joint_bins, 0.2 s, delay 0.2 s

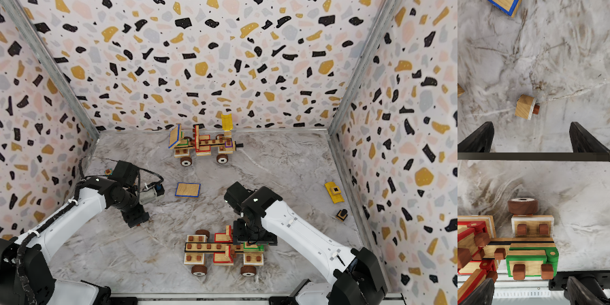R joints 41 78 66 -77 0 43, 166 -159 136, 3 1 -100, -2 -100 -1, 77. L joints -16 83 61 -53 1 46, 285 221 112, 24 -7 -97, -86 -48 -18, 77. Camera -118 -107 907, 63 2 -77, 0 -100 -3

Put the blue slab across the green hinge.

122 156 153 142 114 70 215 128 128 128 128 128 128 210
